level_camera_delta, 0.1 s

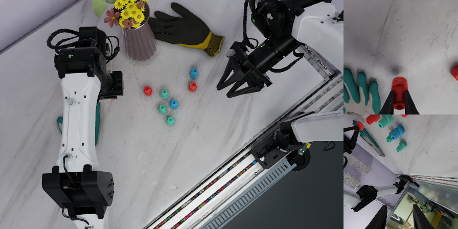R 135 606 172, -67 55 -51, 74 58 -35, 38. L -179 718 194, -1 100 1, 100 1 6, 17. Camera 773, 0 98 18, 100 0 0

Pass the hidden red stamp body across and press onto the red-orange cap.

R503499495498499498501 L545452467503481498486
